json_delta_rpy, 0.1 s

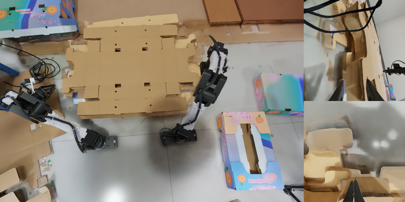R 346 -415 93, 3 0 -100, -100 3 -3, 0. L 328 482 100, 73 -63 -27, -6 -45 89, 33. Camera -151 -29 1017, 36 -6 -93, -8 -100 3

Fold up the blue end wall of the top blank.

{"right": {"position": {"x": -0.3, "y": -1.0, "z": -0.2}, "rotation": {"roll": 0.0, "pitch": 0.0, "yaw": -0.4}}}
